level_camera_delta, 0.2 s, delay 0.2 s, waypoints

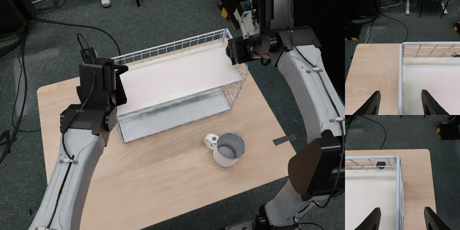R 190 570 496, -21 77 60, 95 1 32, 60. L -187 572 365, -25 66 71, 94 0 33, 59. Camera 812, 0 90 44, 100 0 0

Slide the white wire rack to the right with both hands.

R497498499501500499457 L500500500499502500457
